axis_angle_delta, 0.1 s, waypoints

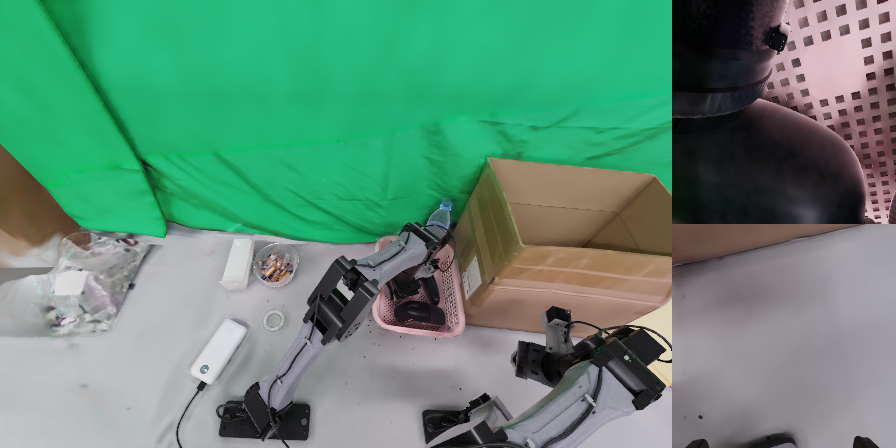R 108 -339 152, 32 -9 -94, -29 -96 0, 67. L 330 -80 48, 6 11 -99, -92 -38 -10, 65. Camera -66 78 817, 63 1 -78, 4 -100 1

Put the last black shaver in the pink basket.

right position: 0.0 0.2 0.1; rotation: 0.43 -0.51 0.75 0.6; gripper: 6.8
left position: -0.1 0.0 4.7; rotation: 0.52 0.82 0.25 0.4; gripper: 6.5
